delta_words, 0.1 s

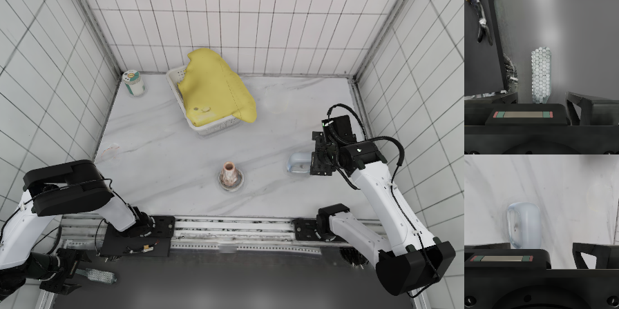R 269 710 406, -6 85 52, 5 -52 85, 85. L -438 811 59, 24 97 -4, -17 1 -98, 63. Camera 887, 0 87 49, 100 0 0

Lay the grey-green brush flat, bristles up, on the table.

R right 0 open 1 L right 3 up 1 away 1 tipright 1 close 1
